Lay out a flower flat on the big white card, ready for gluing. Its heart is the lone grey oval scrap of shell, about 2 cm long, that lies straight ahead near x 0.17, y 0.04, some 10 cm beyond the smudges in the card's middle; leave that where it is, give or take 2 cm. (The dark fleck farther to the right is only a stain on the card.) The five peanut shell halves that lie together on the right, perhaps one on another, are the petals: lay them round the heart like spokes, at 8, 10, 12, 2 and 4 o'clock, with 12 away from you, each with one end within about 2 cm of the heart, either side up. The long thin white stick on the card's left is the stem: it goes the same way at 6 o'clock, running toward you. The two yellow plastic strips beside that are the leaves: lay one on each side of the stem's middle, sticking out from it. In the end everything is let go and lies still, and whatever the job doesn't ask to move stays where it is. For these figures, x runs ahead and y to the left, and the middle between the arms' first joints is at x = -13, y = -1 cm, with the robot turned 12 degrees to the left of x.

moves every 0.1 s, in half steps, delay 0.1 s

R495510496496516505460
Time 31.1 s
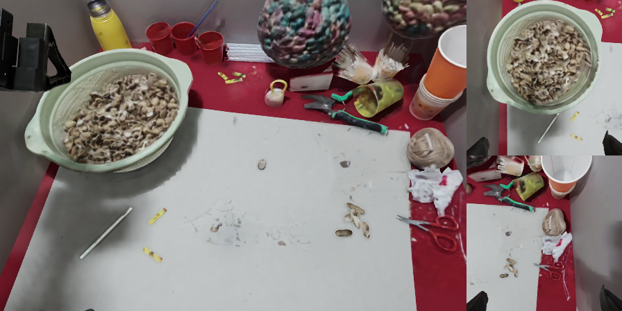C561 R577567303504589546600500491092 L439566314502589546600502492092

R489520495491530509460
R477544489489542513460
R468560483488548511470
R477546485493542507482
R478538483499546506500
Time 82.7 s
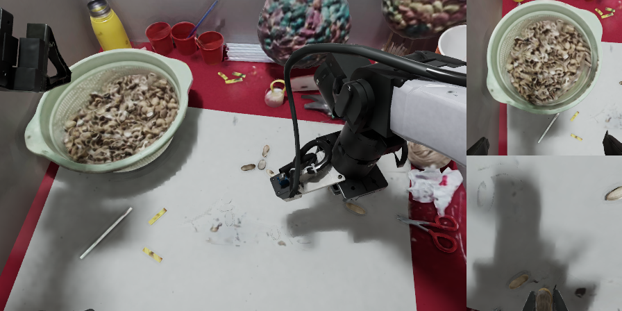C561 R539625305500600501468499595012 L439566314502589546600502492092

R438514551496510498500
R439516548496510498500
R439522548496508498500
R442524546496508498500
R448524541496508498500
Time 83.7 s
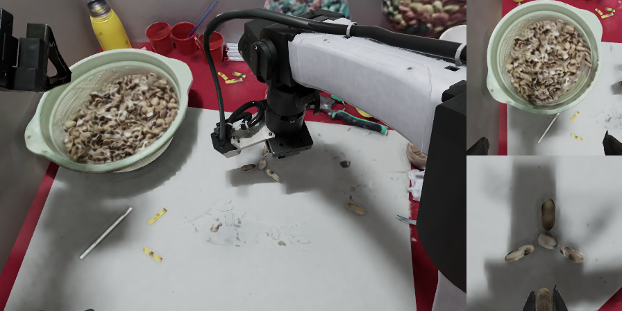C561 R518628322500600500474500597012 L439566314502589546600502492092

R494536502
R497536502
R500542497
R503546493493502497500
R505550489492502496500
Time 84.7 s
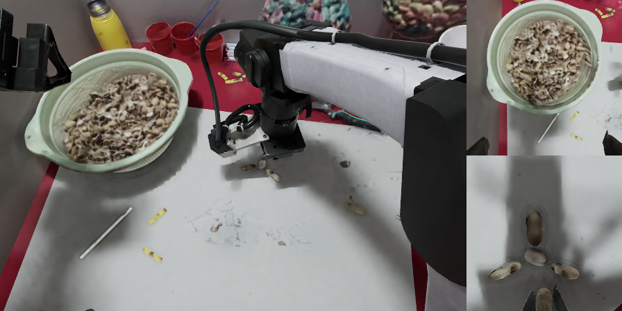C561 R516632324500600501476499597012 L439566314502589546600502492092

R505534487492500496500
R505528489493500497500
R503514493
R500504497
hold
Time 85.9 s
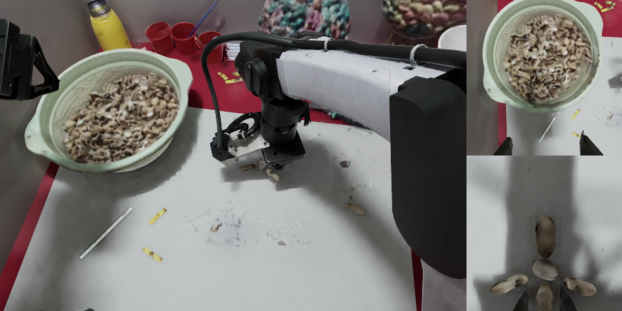C561 R517637322502600498476502597023 L439570313504589545599502488047

R494464509509500506500 L502572462500526500479
R494462509511500505500 L505550472502520499495
R494456509511500505500 L506552474502522499500
R495450511512500506500 L503560473503522500500
R495446511512500506500 L502576464500524500500
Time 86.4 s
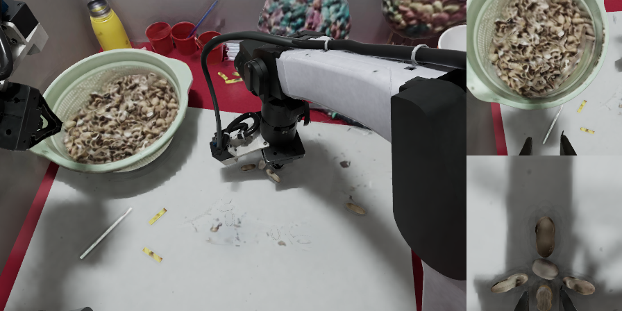C561 R517636322501600498476502597023 L439584307509590543597501476020

R497450510509500506500 L503554473500520500500
R505452504507510507500 L504552475502520499500
R513452498509520509500 L503560473504520499500
R520448491508530511500 L502574464502522499500
R517454490505526511500 L504554475502520499500
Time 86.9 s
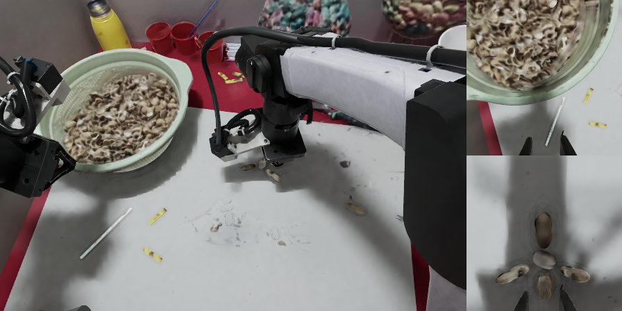C561 R517633322500600500480500598023 L438598300513591540594501467020

R539462482505528511500 L505554477502522499500
R558468471504530512500 L504560475504522499500
R573468461504534512500 L505574465502522499500
R554466476505528511500 L506554474502520499500
R552470473505528511500 L505552477502522499500
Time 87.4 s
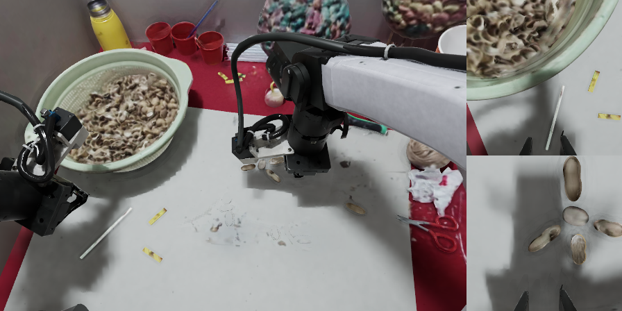C561 R527630314497600500497500600023 L438612294517591537590500457020

R557476467506530513500 L504558478504522499500
R570478457505534514500 L505570469503524498500
R552474473505526511500 L507552475503520498500
R550480474505526511500 L508536484503522498500
R551484471505526511500 L506524491504522499500
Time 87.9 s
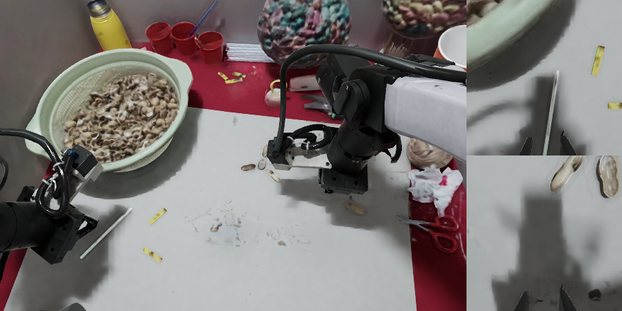C561 R539629306494600501515500599023 L438623289521592534585500448020

R556486468505528511500 L506522491503520498500
R546482475507524510500 L506520491503518498500
R528484488506516508500 L507514495503514498500
R523490491505522511500 L506518498502512496500
R520494491505526511500 L506522498502510496500
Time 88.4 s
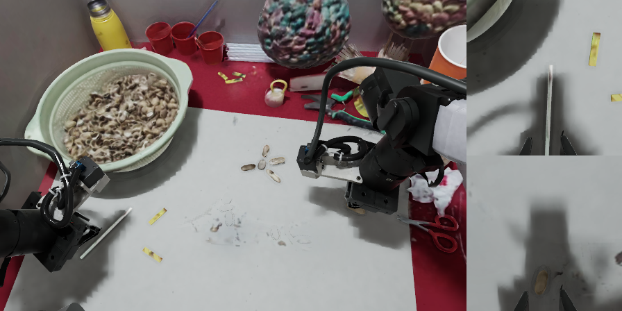C561 R548630300491600502530501596023 L438627288523592533580501440020

R522494489505530511500 L508526497499510496500
R514490495507526510500 L508522497499508496500
R507492500506520508500 L506514498502506496500
R504498502506516508500 L508508497
R503502505505514507500 L506504498
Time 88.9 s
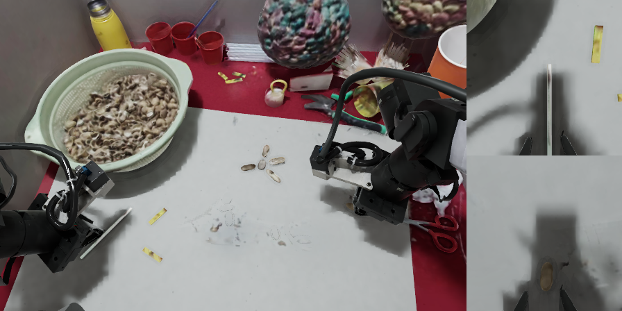C561 R551632298488599503542502591023 L438630288525592531577501436020

R502502503505514507500 L506504498
R502500503505512507500 L504502499
R501498502502510506500 L504502499
R502492503503508505500 L504502499
R503492505503506505500 L504502499
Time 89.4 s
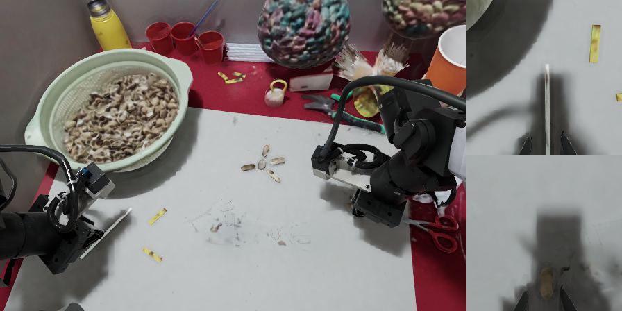C561 R551634297487599505547502588023 L438630287526591531577500436020

R503492505502506503500
R502492503502504503500
R502492503
R502492503
R500492503
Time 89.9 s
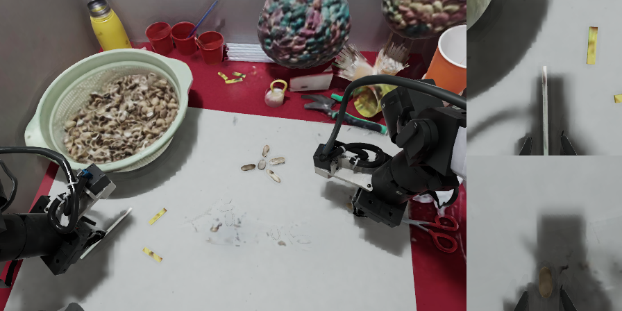C561 R551634298486599505549503587023 L439631287527591532576500436020

R500492503
R500494503
hold
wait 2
R500508500 L500512500
R502516499 L500522500
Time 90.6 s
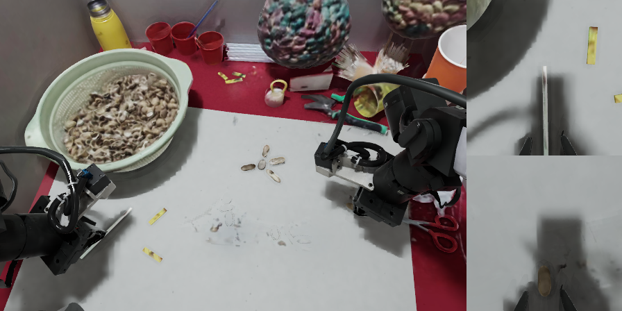C561 R551633298485599506549502587023 L438631288527591532576501436020

R502522499500496500500 L500528497
R503526493 L502524496
R501528492 L504522495
R502530489 L502520496
R502530489494496499500 L502520496
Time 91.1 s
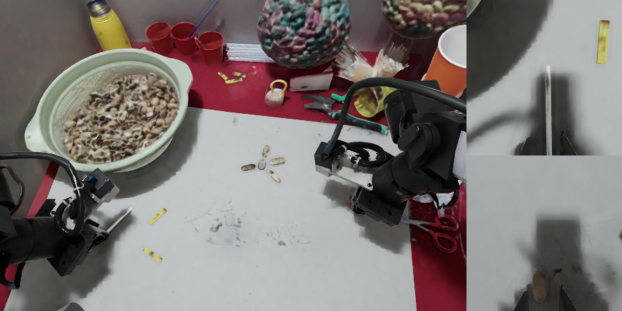C561 R551634299485598509549499587023 L438635288526591533576502436020

R502526489494496499500 L502520496
R502524489493496500500 L502520496
R502522489493496500500 L504514495
R502522489494496499500 L504512492493500497500
R500520490494496499500 L503512490492500499500
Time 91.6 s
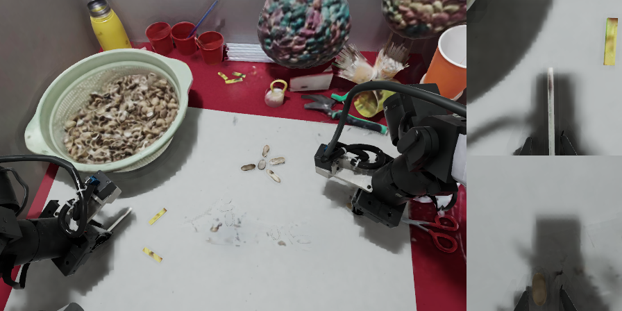C561 R552636299485598509549500587023 L438637289526590535576503436020

R500516490494498499500 L503512490492500499500
R499510496 L503512490492500499500
R500506497 L503512490493500500500
R500506497 L501510492494500499500
R500506497 L501510492493500500500
R500504497 L501510492493500500500
R500506497 L501510492493500500500
R500506497 L501510492493500500500
R500506497 L501510492493500500500
R500506497 L501510492493500500500
R500504497 L501510492493500500500
R500504497 L501510492493500500500
R500506497499500498485 L501506492493500500500
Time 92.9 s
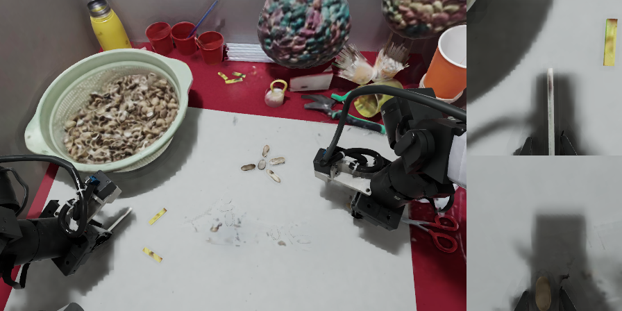C561 R552637298485599507548501588023 L438637289526590535576502435020

R500506497499500498485 L501504492493500500500
R499504496497500500494 L501504492493500500480
R501504494 L501504492493500500480
R501504494 L499506491494500502495
R499504496 L497506492494500502500
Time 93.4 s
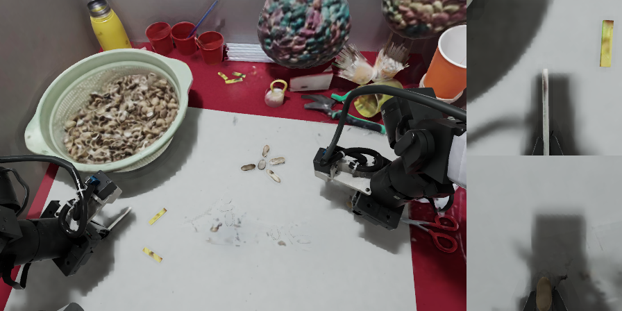C561 R552637298485599508548501588011 L439637288528590534576501435004

R499504496 L497506492494500502500
R499504496497500500506 L498504494
R499504496 L498502497
R499504496 L496502498
R499490508506500501500 L496502498
R497476520511500502500 L496502498
R497468520511500502500 L496490505506498505497
R496458522511500502500 L494476512515498507497
R491450519506500501500 L495470511513498505497
R486440522500500500500 L500466510513500501497
R486446529 L506468508508500497497
R490460534510502500500 L506466513505500497497
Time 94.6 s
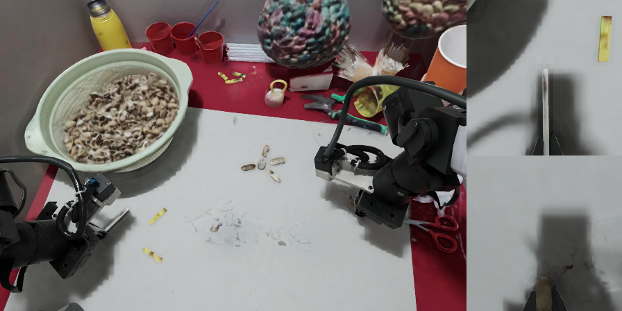C561 R552634297485599503548505588011 L438635287525591534577503436004

R493474525510502500500 L504462517503500498497
R493476522510502500500 L506462518502500499497
R493476522510502500500 L509464516500500497497
R493476522508502501500 L506470515
R494478519507502500500 L504474519506498498497
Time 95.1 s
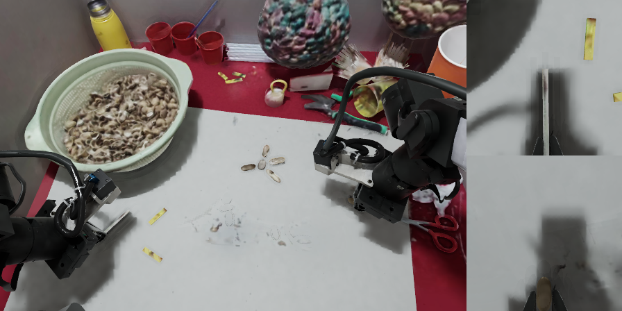C561 R551632299485599504548504588011 L439632286525592529576499435004

R496484512507500500500 L502478520509498499497
R499490506 L502478520509498499497
R500492503 L504478519509498496497
R501494502 L504478519509500496497
R501496502 L504482517509500496497
